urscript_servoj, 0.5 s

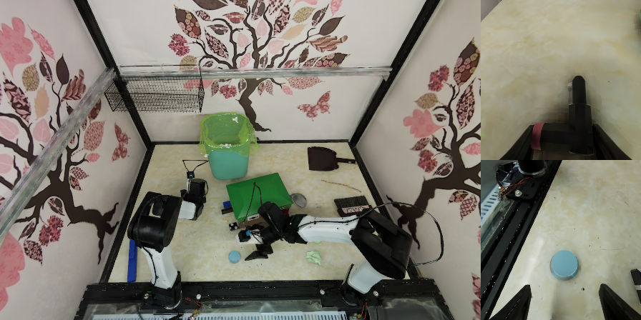R joints 53 94 44 -2 -38 -38, 142 49 64, -20 75 -63, 97 25 -1, 70. L joints -12 106 41 23 -25 -13, 421 289 20, 73 29 -61, 26 -96 -14, 56. Camera -124 62 889, 64 0 -76, -2 -100 -1
servoj([0.9171, 1.6476, 0.7610, -0.0283, -0.6600, -0.6624]) # right
rq_move(62) # right
servoj([-0.2103, 1.8584, 0.7077, 0.3956, -0.4347, -0.2259]) # left
rq_move(99) # left

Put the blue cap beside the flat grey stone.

servoj([0.9762, 1.7543, 0.7603, 0.1204, -0.6191, -0.5976]) # right
rq_move(212) # left
